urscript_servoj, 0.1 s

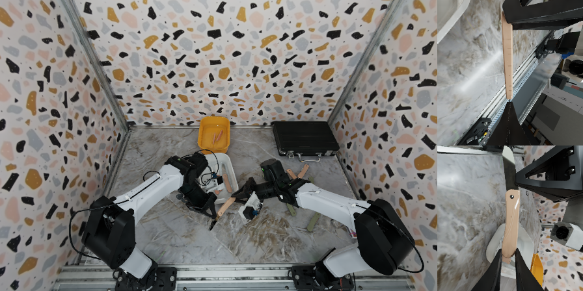R joints 34 86 49 -11 -41 -101, 243 -11 134, 7 82 -56, 44 48 76, 21. L joints -31 90 69 -71 40 1, 166 75 153, -35 -54 -76, -41 -64 64, 1. Camera -126 67 871, 65 -1 -76, -1 -100 1
servoj([0.5944, 1.4994, 0.8522, -0.1941, -0.7079, -1.7710]) # right
rq_move(198) # right
servoj([-0.5451, 1.5686, 1.2092, -1.2401, 0.7003, 0.0231]) # left
rq_move(252) # left

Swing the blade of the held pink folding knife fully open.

servoj([0.6036, 1.5123, 0.8634, -0.2349, -0.7536, -1.7920]) # right
rq_move(255) # right
servoj([-0.5518, 1.5746, 1.2057, -1.3031, 0.6896, 0.0492]) # left
rq_move(255) # left
